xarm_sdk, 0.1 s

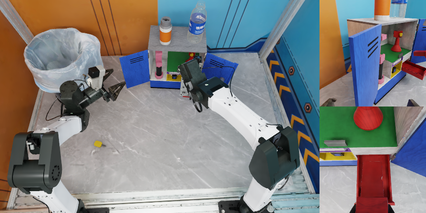R 458 -138 166, 63 -9 -77, -14 -99 0, 28. L 481 160 209, 63 -78 0, -78 -63 0, 76. Camera 2 18 860, 47 -3 -88, -5 -100 0
right.set_servo_cartesian([458.3, -137.8, 166.1, 180.0, -39.9, -8.0])
right.set_gripper_position(252)
left.set_servo_cartesian([481.0, 160.0, 209.2, 105.6, -89.8, 23.1])
left.set_gripper_position(695)

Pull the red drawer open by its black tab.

right.set_servo_cartesian([463.5, -140.2, 156.8, 180.0, -40.2, -7.6])
right.set_gripper_position(160)
left.set_servo_cartesian([481.5, 160.5, 209.1, 104.4, -89.9, 24.4])
left.set_gripper_position(694)
